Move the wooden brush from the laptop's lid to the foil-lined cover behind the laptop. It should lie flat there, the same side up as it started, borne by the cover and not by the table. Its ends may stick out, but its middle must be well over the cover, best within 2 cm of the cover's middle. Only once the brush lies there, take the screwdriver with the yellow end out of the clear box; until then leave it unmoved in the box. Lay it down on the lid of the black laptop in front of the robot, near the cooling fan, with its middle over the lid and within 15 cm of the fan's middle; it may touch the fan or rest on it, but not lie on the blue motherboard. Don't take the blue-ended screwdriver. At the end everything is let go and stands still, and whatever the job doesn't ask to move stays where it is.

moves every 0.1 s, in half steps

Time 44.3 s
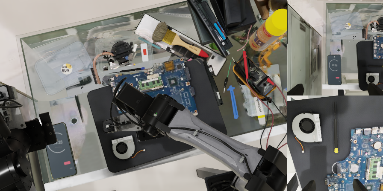C580 R497751278482598502480494598055 L434710273489587548597499524092

R492484502503500505500
R492492502
R494498501
R497504499
R497504499
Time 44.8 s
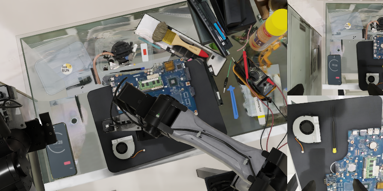C580 R496749278480598504480492598055 L434710273489587548597499524092

R497504499
R497504499
R497504499
R497504499
hold
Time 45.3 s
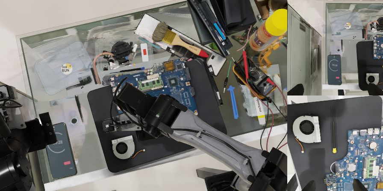C580 R496749278480598504480492598055 L434710273489587548597499524092

R498504501
hold
hold
hold
hold
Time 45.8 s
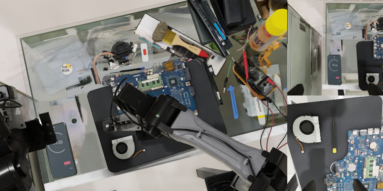C580 R496749278480598504480492598055 L434710273489587548597499524092

done
